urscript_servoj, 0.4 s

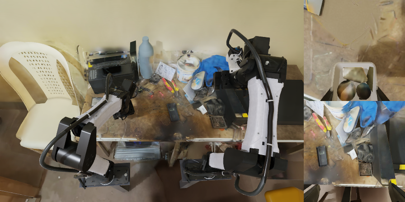R joints -14 77 99 -85 -5 -11, 269 -282 309, 47 -2 -88, -3 -100 1, 92. L joints -22 86 56 -48 -12 -38, 283 157 74, 26 13 -96, 32 -95 -4, 50. Camera -127 27 845, 53 -2 -85, -5 -100 0
servoj([-0.2488, 1.3383, 1.7278, -1.4850, -0.0874, -0.1958]) # right
rq_move(0) # right
servoj([-0.3835, 1.5022, 0.9694, -0.8442, -0.2151, -0.6690]) # left
rq_move(117) # left

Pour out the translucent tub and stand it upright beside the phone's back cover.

servoj([-0.4352, 1.7366, 1.3011, -1.1079, -0.0579, -1.0376]) # left
rq_move(130) # left
